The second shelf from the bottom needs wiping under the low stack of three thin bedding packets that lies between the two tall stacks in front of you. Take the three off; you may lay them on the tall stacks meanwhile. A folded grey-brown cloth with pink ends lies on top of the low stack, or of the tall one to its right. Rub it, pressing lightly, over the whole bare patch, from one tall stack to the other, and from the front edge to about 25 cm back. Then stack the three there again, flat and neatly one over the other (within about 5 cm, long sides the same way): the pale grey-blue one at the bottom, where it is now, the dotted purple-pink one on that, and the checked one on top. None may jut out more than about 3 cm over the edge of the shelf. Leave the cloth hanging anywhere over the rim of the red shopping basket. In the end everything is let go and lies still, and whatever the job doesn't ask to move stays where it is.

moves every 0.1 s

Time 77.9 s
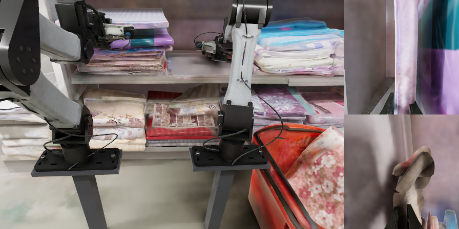C533 R552576503489542590512411543013 L446536434518491598505600508018

R471559506489488478490
R476557461488489480490
R482555431487491487490
R486549407485494495490
R491546399485496498490
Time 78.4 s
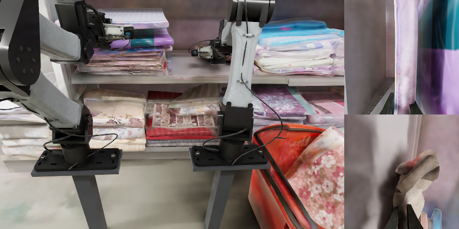C533 R548577489492541591493409540013 L446536434518491598505600508018

R496543400486497500490
R499541400486497501490
R502538400486498501490
R503536401487499501490
R496534429486503513490
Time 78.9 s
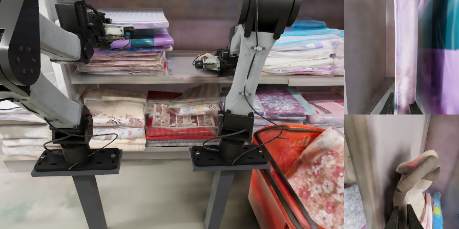C533 R549577454491543590492410542013 L446536434518491598505600508018

R488533458485507524490
R486535505486507523490
R485538536487504517490
R485538561488501510490
R486540566487501506490
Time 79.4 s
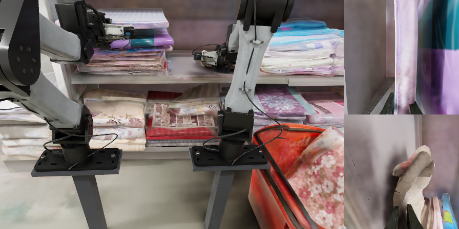C533 R546577468487542590510411544013 L446536434518491598505600508018

R488545564486501503490
R490547563486502502490
R491550564486503501490
R491553564486503501490
R482555536488495489490
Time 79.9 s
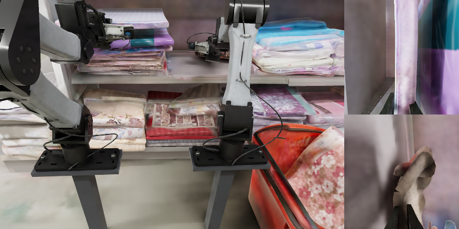C533 R543577502485543589510411544013 L446536434518491598505600508018

R473557507490488478490
R478554460489489479490
R484552430488491486490
R488547406487493493490
R492544400486495497490
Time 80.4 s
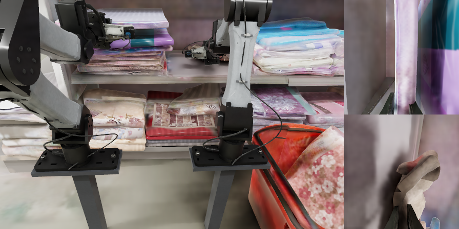C533 R540578488488541590490409540013 L446536434518491598505600508018

R496542400486497499490
R498539400486497500490
R501536400487498500490
R503534401488498500490
R497531430487503512490
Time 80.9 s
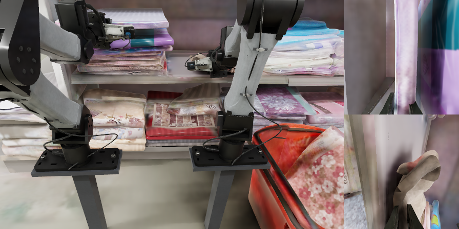C533 R541578453486543589490410542013 L446536434518491598505600508018

R489529459485507523490
R487532507485507522490
R487534538486504515490
R487534562488502509490
R488537566488501505490
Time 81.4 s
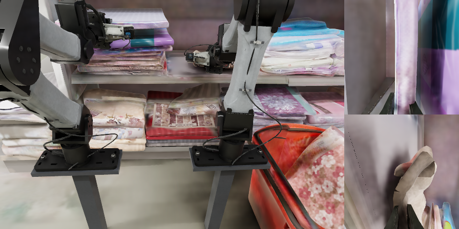C533 R538577468483544588508411545013 L446536434518491598505600508018

R489542564488501503490
R490545564487501501490
R491547564487501501490
R491549564487502500490
R494549536487502500490
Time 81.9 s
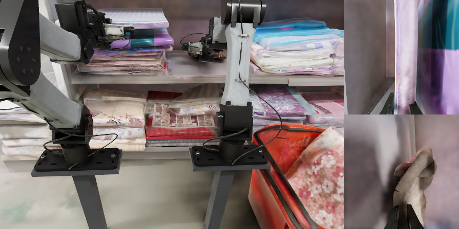C533 R535578501481543588509411545013 L446536434518491598505600508018

R495550509487502500490
R497550491486502500490
R497549489487502500490
R497549489487502500490
R497550488487502500490
R497550488487502500490
R497550488487502500490
R492550488488498494490
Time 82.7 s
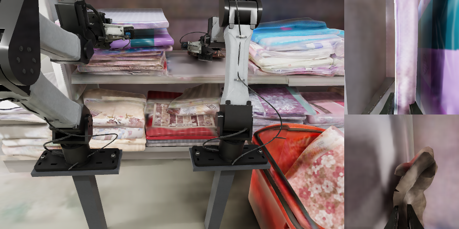C533 R535578504481543588508411546013 L446536434518491598505600508018

R487550489490494489490
R483551489491491484490
R479551488492488481490
R483549460491490485490
R486547432490492491490
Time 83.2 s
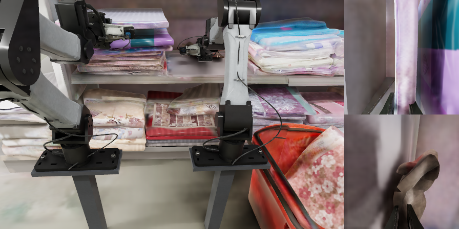C533 R534578501483541589491409541013 L446536434518491598505600508018

R489542407488494495490
R493539400487495498490
R496538401487496499490
R497535402488497499490
R500533402489497499490
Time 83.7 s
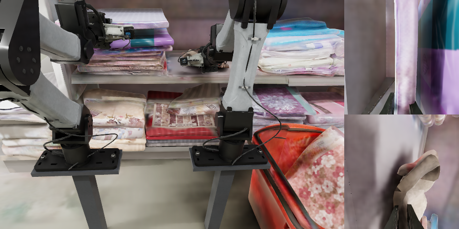C533 R533578466482543589488410541013 L446536434518491598505600508018

R501530402489498499490
R486530430490495499490
R471530459490493499490
R472533508490494499490
R475534538490495500490
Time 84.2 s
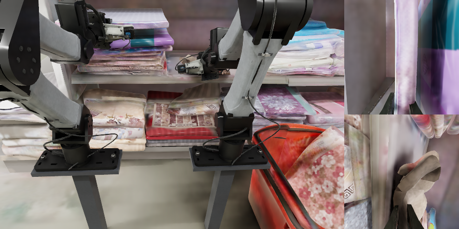C533 R529578454480543588485410541013 L446536434518491598505600508018

R480535562489495501490
R485536566489497501490
R488540565488498500490
R490543565488499500490
R491545565488499500490
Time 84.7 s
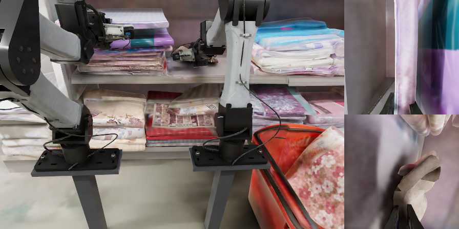C533 R524578489477543587485410540013 L446536434518491598505600508018

R492548565487500499490
R479548536487498499490
R467549507488496498490
R473547457488496498490
R480545422488495499490
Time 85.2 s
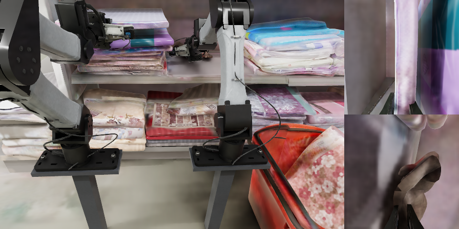C533 R520579501478541588484409538013 L446536434518491598505600508018

R485540396486494500490
R491538389486495500490
R496536390487497500490
R499533391488497500490
R501530392489498499490
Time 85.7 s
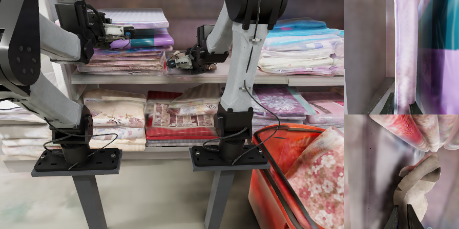C533 R520579461474543586482410540014 L446536434518491598505600508018

R503528394490499499490
R529527428490505500490
R557526464491510501490
R576524488492514501490
R583524491492515500490
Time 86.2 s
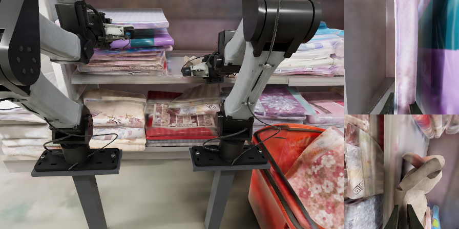C533 R537578443480543588489410542013 L446536434518491598505600508018

R577524491491518508490
R572522493490522517490
R543495520497515511490
R519469544503509503490
R503448548502506501490
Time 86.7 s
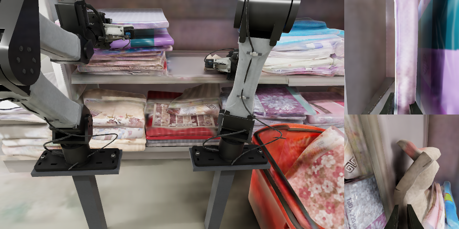C533 R557576451491546589506412546013 L446536434518491598505600508018

R496426545503505502490
R506440532504505502490
R519465522504506502490
R524506510500506502490
R526527504499505502490
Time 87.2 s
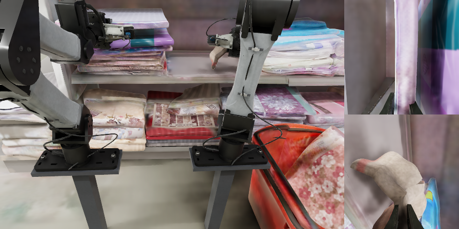C533 R561561463495542590510410543013 L446536434518491598505600508018

R525531502500503501490
R522540498498502502490
R520543497498501502490
R519543497
R510554488491501502490
